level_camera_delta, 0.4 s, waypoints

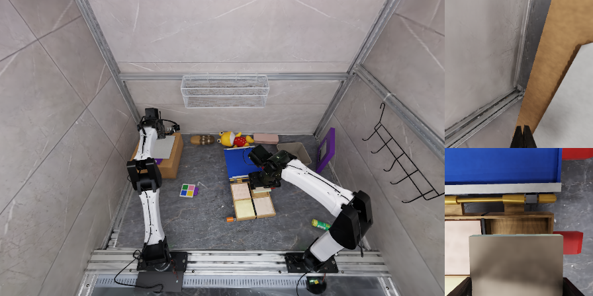R 169 721 396, -4 98 21, 99 2 11, 76. L -365 738 754, -17 75 64, 13 66 -74, 0. Camera 892, 0 76 65, 100 0 0

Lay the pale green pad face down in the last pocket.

R500500500500500500460 L495501508503500502500
